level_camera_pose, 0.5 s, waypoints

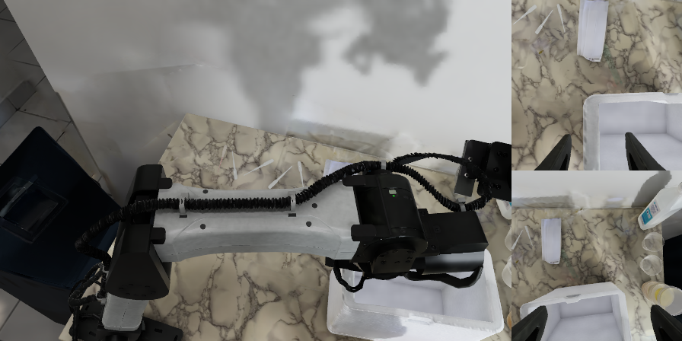R 327 439 295, 14 86 49, 96 1 -29, 94. L 155 549 261, 12 88 47, 99 -5 -16, 51. Camera 759, 0 81 59, 100 0 0
R582610324514586549596501471094 L539637315512588547599495484051

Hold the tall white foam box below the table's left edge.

L537637316507586550599501485051
